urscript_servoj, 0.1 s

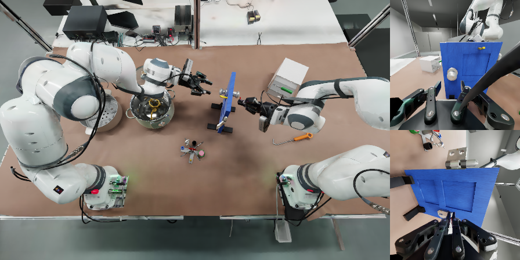R joints 29 -15 2 -166 147 133 99, 366 -212 222, 52 79 -33, 7 34 94, 5. L joints -37 34 0 -104 -97 119 136, 463 -57 205, -20 -94 -28, -98 21 0, 56. Camera -51 22 935, 35 1 -94, 0 -100 -1
servoj([0.5088, -0.2612, 0.0295, -2.9057, 2.5663, 2.3127, 1.7344]) # right
rq_move(240) # right
servoj([-0.6406, 0.5920, -0.0036, -1.8132, -1.6993, 2.0757, 2.3784]) # left
rq_move(90) # left

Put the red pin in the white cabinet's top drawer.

servoj([0.5052, -0.2664, 0.0279, -2.9011, 2.5482, 2.3243, 1.7317]) # right
rq_move(254) # right
rq_move(88) # left
